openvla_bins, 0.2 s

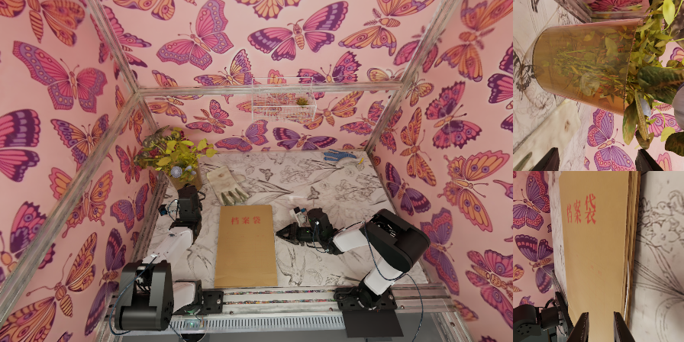R 99 263 874, -86 15 48, 48 54 69, 20. L -277 86 872, -34 -41 85, -15 -87 -48, 60. Camera 891, -2 -64 -77

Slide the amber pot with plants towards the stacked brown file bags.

128 127 128 129 128 129 56 128 128 128 128 128 128 163
